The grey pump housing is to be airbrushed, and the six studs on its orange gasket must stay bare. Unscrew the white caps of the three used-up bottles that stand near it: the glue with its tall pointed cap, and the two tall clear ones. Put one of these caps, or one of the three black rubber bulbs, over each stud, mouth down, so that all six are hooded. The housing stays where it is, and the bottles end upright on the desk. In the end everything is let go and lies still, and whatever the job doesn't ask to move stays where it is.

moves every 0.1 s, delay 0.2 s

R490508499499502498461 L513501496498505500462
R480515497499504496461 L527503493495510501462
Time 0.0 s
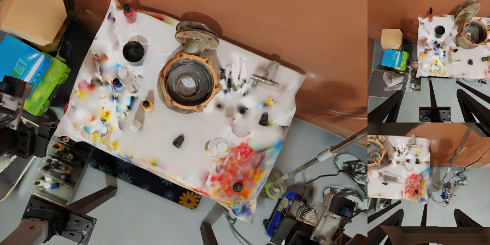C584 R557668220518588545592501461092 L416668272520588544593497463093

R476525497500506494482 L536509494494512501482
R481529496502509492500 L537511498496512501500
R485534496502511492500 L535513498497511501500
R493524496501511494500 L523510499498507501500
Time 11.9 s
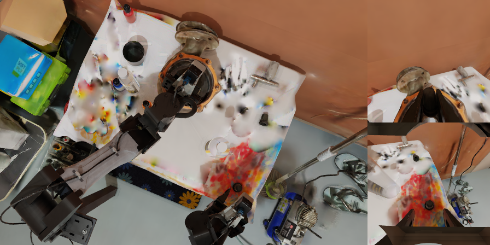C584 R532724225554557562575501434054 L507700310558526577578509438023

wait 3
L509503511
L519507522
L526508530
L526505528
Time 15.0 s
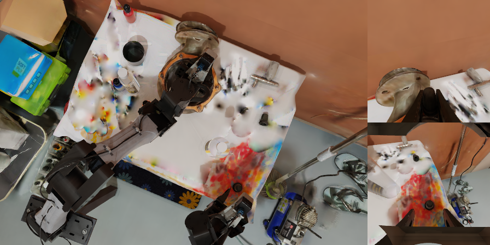C584 R532724225554557562575501434053 L515713321557525578579509440023

L501501499
L501501499
L502500499
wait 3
R502509502
R503518504
R506526503
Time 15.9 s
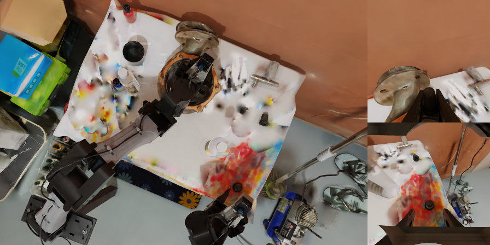C584 R532724226554557562575502434053 L515715321557526578579509439023

R509528502495500499500
R511524502496500499500
R510522503496499499500
R509519502496499498500
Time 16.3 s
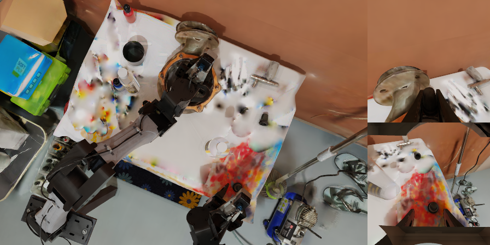C584 R533731228553556564575504434053 L515715321557526578579509439023

R508518501495499498500
R507515500496500499500
R507513500497500499500
R506508499497500499495
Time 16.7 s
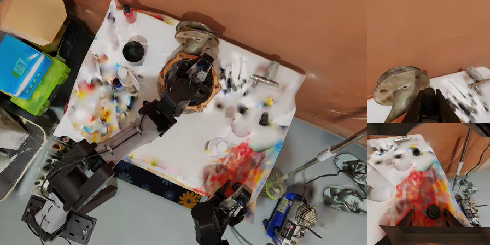C584 R534736230553557563576503435053 L515715321557526578579509439023

R506506498497500499495
R505503498498501500494
R504503498498501500494
R504503498498501500494
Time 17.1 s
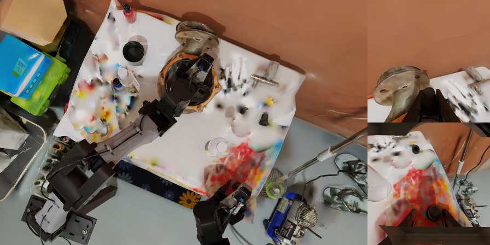C584 R535738230552557563576502435049 L515715321557526578579509439023

R504503498498501500494
R503502498499501499494
R502502499499500499494
R502501499499500499494
